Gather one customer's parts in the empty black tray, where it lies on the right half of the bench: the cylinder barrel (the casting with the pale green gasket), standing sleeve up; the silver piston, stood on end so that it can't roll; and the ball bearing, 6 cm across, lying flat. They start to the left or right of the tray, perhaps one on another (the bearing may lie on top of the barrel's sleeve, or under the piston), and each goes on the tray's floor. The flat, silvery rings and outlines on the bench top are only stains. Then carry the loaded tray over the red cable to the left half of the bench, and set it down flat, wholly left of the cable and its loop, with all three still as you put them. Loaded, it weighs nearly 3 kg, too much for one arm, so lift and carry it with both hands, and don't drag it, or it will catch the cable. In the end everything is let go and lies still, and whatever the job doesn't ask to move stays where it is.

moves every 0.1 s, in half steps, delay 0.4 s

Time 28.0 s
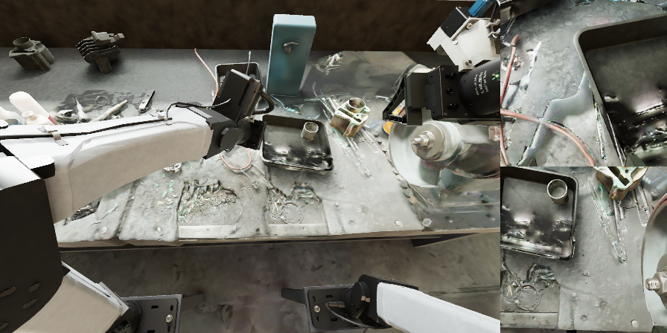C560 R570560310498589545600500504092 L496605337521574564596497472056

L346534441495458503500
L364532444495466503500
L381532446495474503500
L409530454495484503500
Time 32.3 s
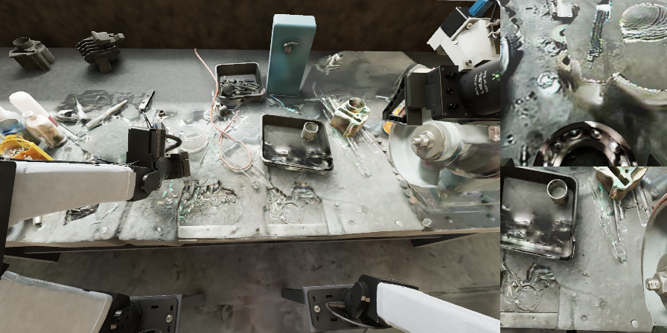C560 R570560310498589545600500504092 L443631329491577564599500514083

hold
hold
L500500500499500498460
L500500500499500498460
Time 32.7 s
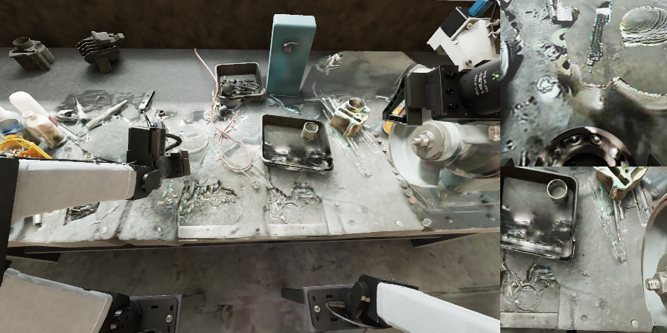C560 R570560310498589545600500504092 L443631329491576564599500514083

L502500499499500498460
L502498499502500499460
L502498499502500499460
L502500499500500500460
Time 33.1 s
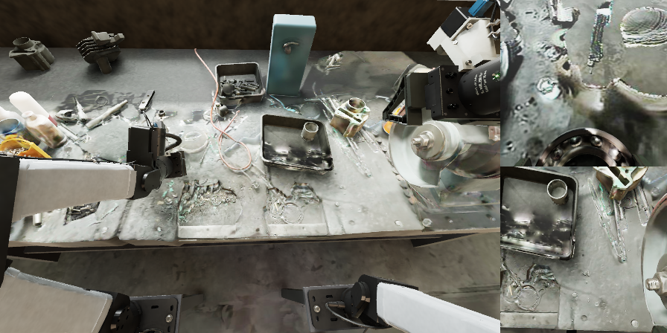C560 R570560310498589545600500504092 L443631330491577564599500514059

hold
hold
hold
hold
